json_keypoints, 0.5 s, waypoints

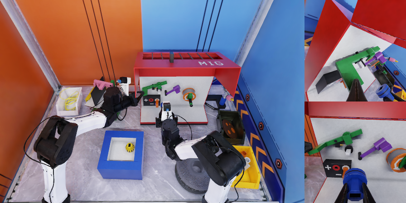R 421 -128 175, 100 3 -7, 4 -100 3, 24. L 497 -13 207, 66 -73 -16, -53 -61 59, 0. Camera -127 -58 873, 65 -1 -76, -1 -100 0
{"right": {"points": [301.0, -132.1, 182.8, 419.9, -106.4, 174.1, 421.4, -150.0, 175.5]}, "left": {"points": [417.5, 75.2, 226.1, 491.8, -18.7, 213.4, 502.4, -6.6, 201.5]}}

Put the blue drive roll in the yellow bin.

{"right": {"points": [278.1, -195.0, 183.1, 391.1, -172.0, 146.0, 394.4, -204.7, 150.6]}, "left": {"points": [360.5, 70.5, 241.1, 432.0, -26.1, 234.5, 443.5, -14.7, 222.8]}}
